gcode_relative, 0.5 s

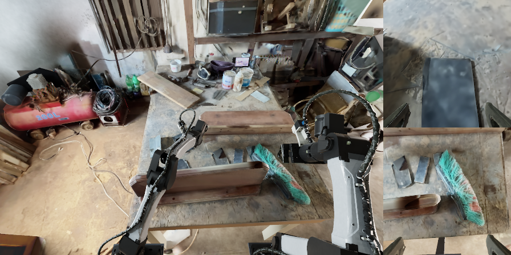R 272 -324 308, 47 1 -88, -2 -100 -2, 93. L 563 102 42, 58 39 -71, 55 -84 -1, 91. Camera -83 42 872, 67 1 -75, 0 -100 -2

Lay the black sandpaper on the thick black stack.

T2 G91 G1 X0.8 Y0.8 Z-13.4 A-0.1 B0.1 C0.1 S92.0
